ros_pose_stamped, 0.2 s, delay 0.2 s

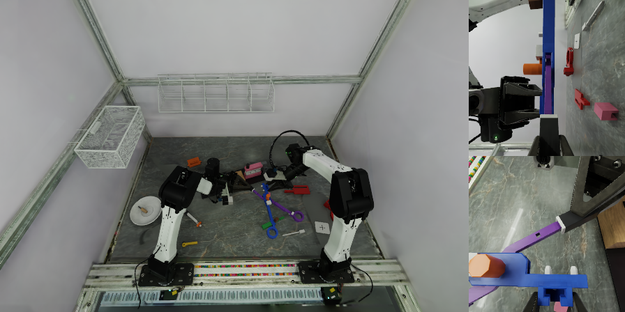R 322 -116 120, -19 69 -70, 97 26 0, 26. L 328 -18 111, -32 -95 0, 0 0 -100, 15. Camera -114 58 871, 64 -2 -77, -2 -100 1
right_pose: {position: {x: 0.3225, y: -0.1160, z: 0.1204}, orientation: {x: -0.561, y: -0.731, z: -0.235, w: 0.309}}
right_gripper: {position: 0.0261}
left_pose: {position: {x: 0.3280, y: -0.0175, z: 0.1112}, orientation: {x: -0.114, y: -0.698, z: 0.697, w: 0.117}}
left_gripper: {position: 0.0149}

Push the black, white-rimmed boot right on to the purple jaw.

right_pose: {position: {x: 0.3200, y: -0.1172, z: 0.1205}, orientation: {x: -0.563, y: -0.731, z: -0.231, w: 0.309}}
right_gripper: {position: 0.0141}
left_pose: {position: {x: 0.3300, y: -0.0171, z: 0.1101}, orientation: {x: -0.105, y: -0.701, z: 0.696, w: 0.111}}
left_gripper: {position: 0.0000}
